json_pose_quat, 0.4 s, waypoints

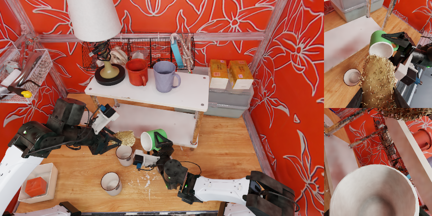R 254 -17 230, 91 41 0, 18 -40 90, 74. L 204 106 329, 31 -66 -68, -79 -58 21, 40. Camera -126 -55 882, 64 0 -76, -1 -100 -1
{"right": {"position": [0.254, -0.017, 0.230], "rotation": [0.239, 0.506, 0.492, 0.667], "gripper": 0.074}, "left": {"position": [0.204, 0.106, 0.329], "rotation": [0.261, 0.835, -0.378, 0.303], "gripper": 0.040}}

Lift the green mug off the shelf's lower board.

{"right": {"position": [0.252, -0.024, 0.253], "rotation": [0.232, 0.511, 0.460, 0.688], "gripper": 0.063}, "left": {"rotation": [0.260, 0.837, -0.375, 0.304], "gripper": 0.030}}
